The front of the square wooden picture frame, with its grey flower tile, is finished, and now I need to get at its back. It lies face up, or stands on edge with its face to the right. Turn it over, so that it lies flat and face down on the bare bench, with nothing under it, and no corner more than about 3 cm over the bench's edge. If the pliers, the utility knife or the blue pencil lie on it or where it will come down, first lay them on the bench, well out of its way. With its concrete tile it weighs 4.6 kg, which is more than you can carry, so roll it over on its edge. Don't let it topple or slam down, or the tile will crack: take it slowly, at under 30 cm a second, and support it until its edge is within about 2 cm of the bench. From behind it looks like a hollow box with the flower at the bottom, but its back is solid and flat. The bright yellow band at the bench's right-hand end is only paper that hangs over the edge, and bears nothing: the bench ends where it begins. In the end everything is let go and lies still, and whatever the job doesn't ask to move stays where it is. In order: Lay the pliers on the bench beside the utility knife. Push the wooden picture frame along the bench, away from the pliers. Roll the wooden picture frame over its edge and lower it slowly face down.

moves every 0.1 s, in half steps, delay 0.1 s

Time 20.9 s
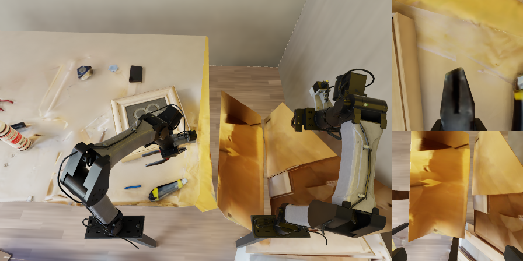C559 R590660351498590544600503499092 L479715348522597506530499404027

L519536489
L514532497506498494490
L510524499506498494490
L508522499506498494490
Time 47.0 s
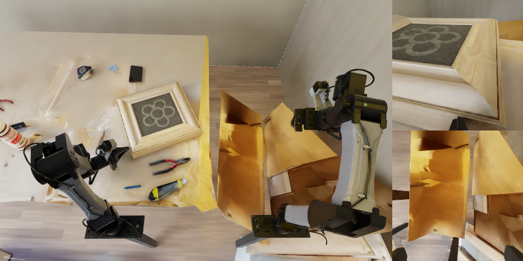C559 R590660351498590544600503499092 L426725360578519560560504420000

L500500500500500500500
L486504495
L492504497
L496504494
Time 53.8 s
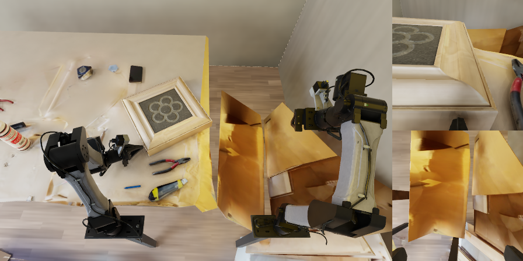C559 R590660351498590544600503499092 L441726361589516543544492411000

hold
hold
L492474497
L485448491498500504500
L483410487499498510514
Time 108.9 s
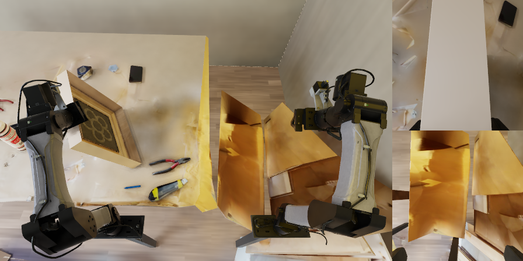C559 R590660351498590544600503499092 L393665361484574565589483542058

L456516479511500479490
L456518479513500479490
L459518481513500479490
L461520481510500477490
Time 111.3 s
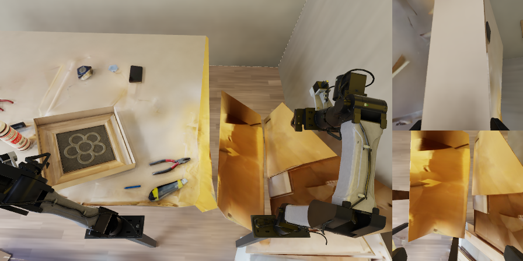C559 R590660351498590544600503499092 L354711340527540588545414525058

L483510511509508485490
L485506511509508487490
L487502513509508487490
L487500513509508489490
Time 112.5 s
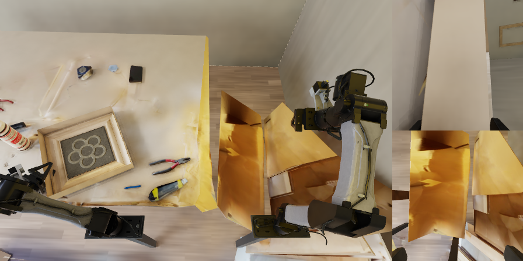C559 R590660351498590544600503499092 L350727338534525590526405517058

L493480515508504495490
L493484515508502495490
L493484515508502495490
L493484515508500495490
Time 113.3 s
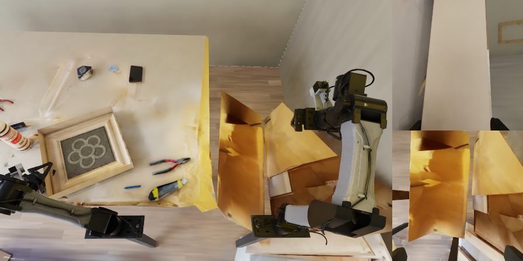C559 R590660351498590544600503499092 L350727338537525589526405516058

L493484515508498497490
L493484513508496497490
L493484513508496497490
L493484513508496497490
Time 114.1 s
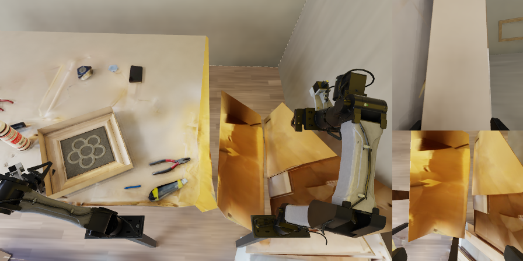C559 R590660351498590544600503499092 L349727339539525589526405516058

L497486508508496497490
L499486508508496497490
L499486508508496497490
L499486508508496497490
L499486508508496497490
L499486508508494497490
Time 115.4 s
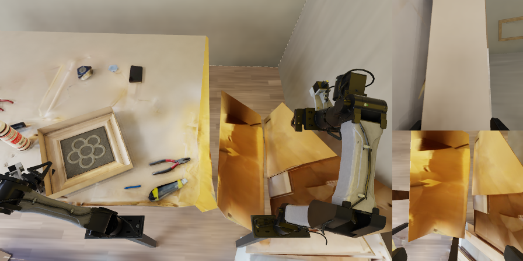C559 R590660351498590544600503499092 L349727339539525588526405516058

L511500509490500523511
L509508509484500525500
L511506511478500526508
L511506511476500528505
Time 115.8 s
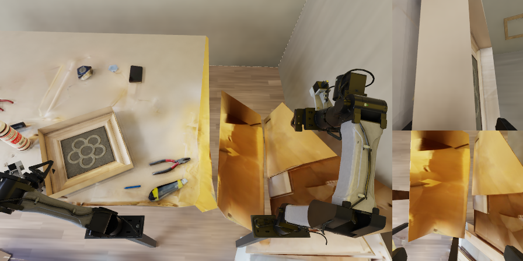C559 R590660351498590544600503499092 L351726339536530589538409515070

L507504510476496526507
L501500508477494520500
L492498505479492515500
L486500503479492515500
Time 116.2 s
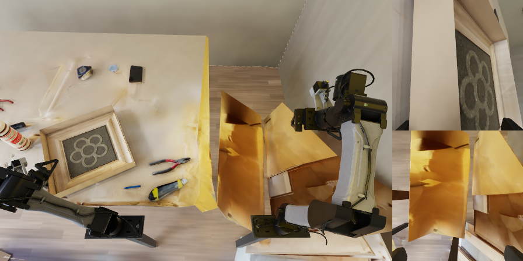C559 R590660351498590544600503499092 L353727340532540586552417520079

L476498498481492511500
L468496494483490511500
L453488487484490507500
L441482482484490507500
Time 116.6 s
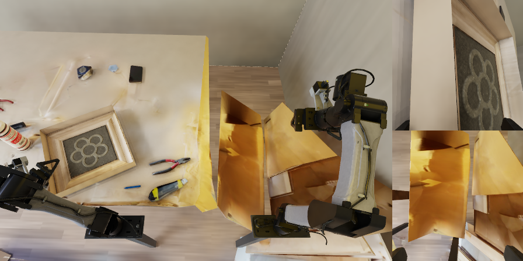C559 R590660351498590544600503499092 L353727340531544584555419522079

L424468475484490507500
L410452468490488507500
L405426464495486508500
L413414458494482502500
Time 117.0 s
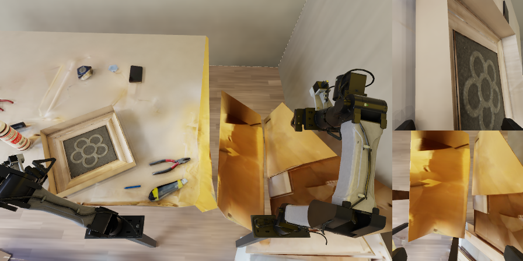C559 R590660351498590544600503499092 L347722341532545583559422519079

L446446441475484492500
L464460436467484484500
L472468438463486484500
L476476439461486485500
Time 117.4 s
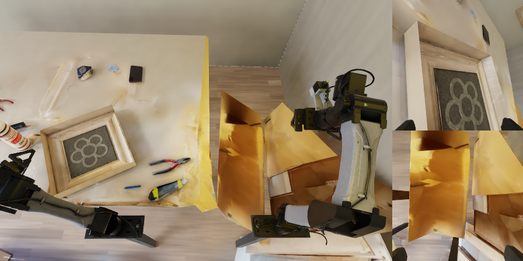C559 R590660351498590544600503499092 L339706342529537588563423512079

L480492439461486485500
L482506441461486487500
L482520441461486489500
L480530443459488491500
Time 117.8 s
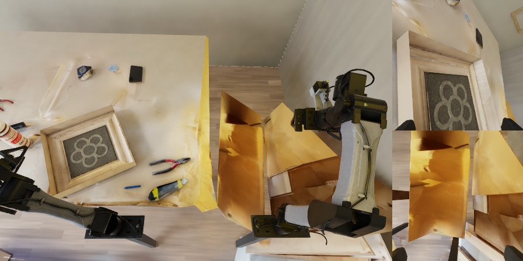C559 R590660351498590544600503499092 L339697341530536588560421511079

L478532443459488493500
L476536443460488495500
L478540443460486495500
L476542443460486495500
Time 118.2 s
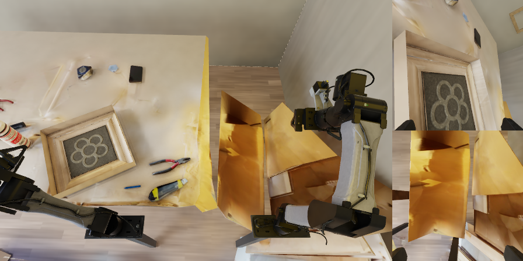C559 R590660351498590544600503499092 L339696341530536588560421512079

L480542447462488495500
L487544461462492495500
L494546474466496494500
L501544480467498492500
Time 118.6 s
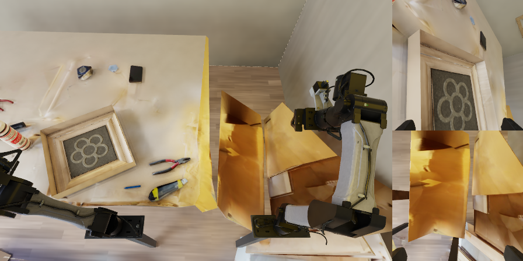C559 R590660351498590544600503499092 L336696336525539588559421518079

L503538484473500492500
L505532486478500493500
L505524488482502495500
L503518492488502497500
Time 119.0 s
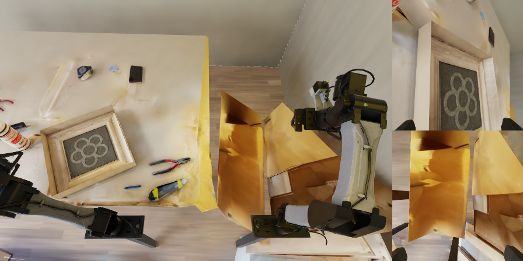C559 R590660351498590544600503499092 L335699335525546585557422525079

L504512494492502499500
L504506498
hold
hold
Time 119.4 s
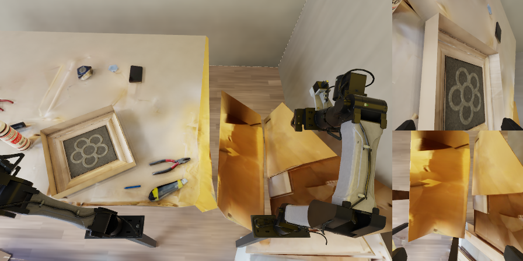C559 R590660351498590544600503499092 L336701334526550582557423529079

hold
hold
hold
hold
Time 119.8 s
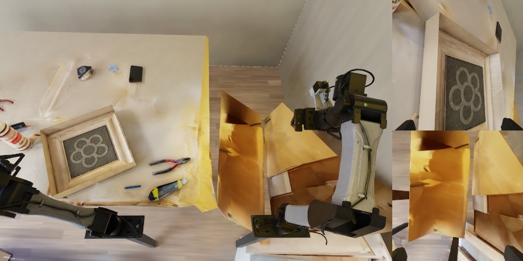C559 R590660351498590544600503499092 L336701334526551582557423529079

hold
hold
hold
hold
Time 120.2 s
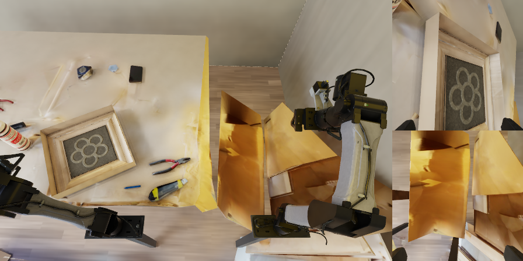C559 R590660351498590544600503499092 L336701334526551582557423529079

hold
hold
hold
hold
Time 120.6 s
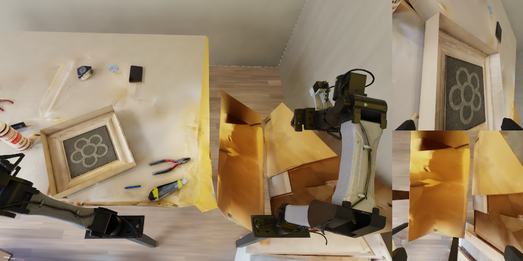C559 R590660351498590544600503499092 L336701334526551582557423529079

done
